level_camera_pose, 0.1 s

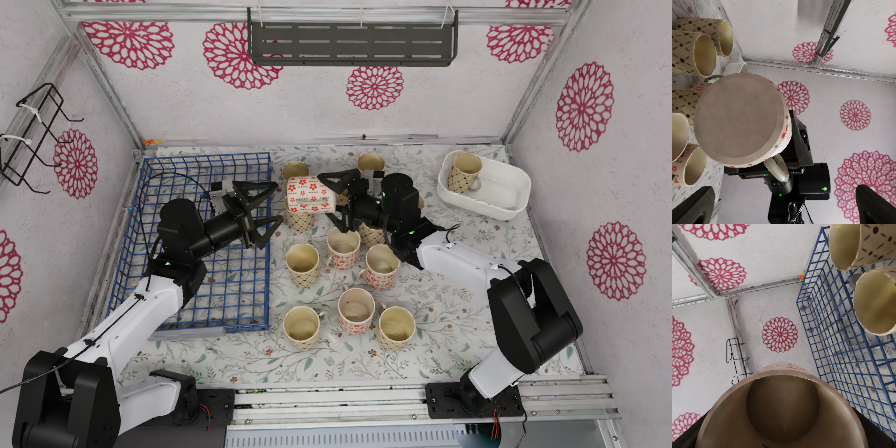R -16 679 495, -82 20 53, 8 97 -25, 81. L -118 638 438, 80 9 59, 0 -99 15, 92. Camera 913, 1 85 52, 100 -1 0
R496670374418520553508597475081 L470660359580509559500401515092

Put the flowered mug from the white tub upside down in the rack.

R496662373417510555502599484040
